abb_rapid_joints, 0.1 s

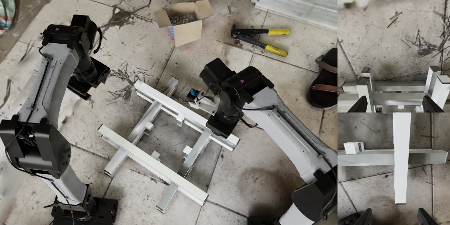R joints 41 105 101 -86 1 -22, 262 -82 186, 2 0 -100, 89 -46 1, 54. L joints 0 103 100 -86 1 -64, 332 301 188, 1 -1 -100, 90 -44 1, 67. Camera -21 38 921, 38 4 -92, 11 -99 0
T_ROB_R: MoveAbsJ [40.6,105.0,101.3,-85.6,0.9,-22.3], vmax, fine, tool0;
T_ROB_R: g_MoveTo 53.6;
T_ROB_L: MoveAbsJ [0.2,103.4,99.7,-86.0,0.5,-63.7], vmax, fine, tool0;
T_ROB_L: g_MoveTo 66.6;

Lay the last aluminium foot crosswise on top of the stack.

T_ROB_R: MoveAbsJ [39.2,104.0,101.1,-86.7,0.6,-24.8], vmax, fine, tool0;
T_ROB_R: g_MoveTo 53.9;
T_ROB_L: g_MoveTo 67.3;
